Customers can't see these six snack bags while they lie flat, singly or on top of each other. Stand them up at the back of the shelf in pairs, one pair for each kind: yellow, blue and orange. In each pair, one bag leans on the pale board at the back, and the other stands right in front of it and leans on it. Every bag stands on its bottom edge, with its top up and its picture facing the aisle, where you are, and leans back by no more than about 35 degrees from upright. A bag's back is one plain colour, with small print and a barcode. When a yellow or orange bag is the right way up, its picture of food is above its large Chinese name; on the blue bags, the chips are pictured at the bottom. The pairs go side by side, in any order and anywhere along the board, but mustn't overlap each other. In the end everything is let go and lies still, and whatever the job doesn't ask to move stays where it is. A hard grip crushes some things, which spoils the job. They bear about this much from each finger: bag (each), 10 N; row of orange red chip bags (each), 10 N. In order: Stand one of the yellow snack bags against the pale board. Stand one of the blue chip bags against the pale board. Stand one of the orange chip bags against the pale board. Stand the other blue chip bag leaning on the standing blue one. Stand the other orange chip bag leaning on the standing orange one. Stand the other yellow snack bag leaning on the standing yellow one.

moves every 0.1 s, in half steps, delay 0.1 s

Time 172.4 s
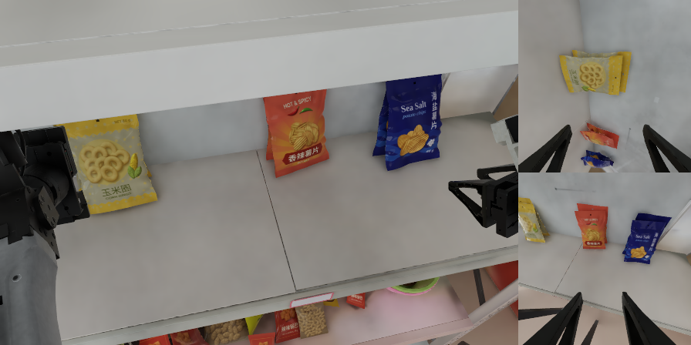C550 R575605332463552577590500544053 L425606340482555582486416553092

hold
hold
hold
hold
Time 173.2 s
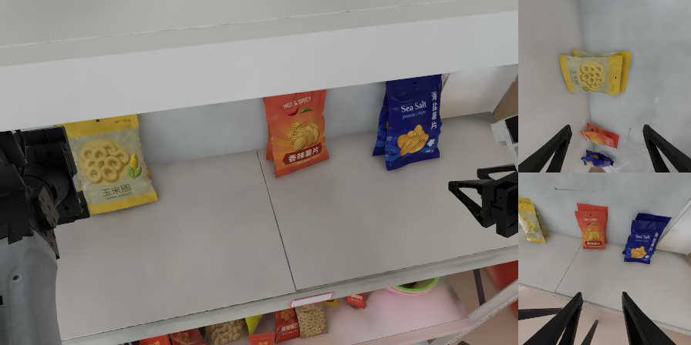C550 R575605332463552577590500544053 L425606340482555582486416553092

hold
hold
hold
hold
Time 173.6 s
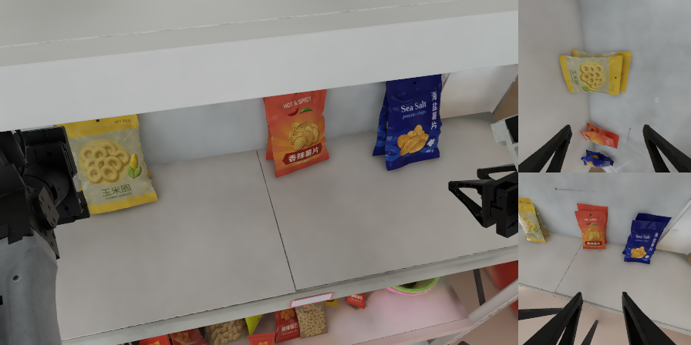C550 R575605332463552577590500544053 L425606340482555582486416553092

done
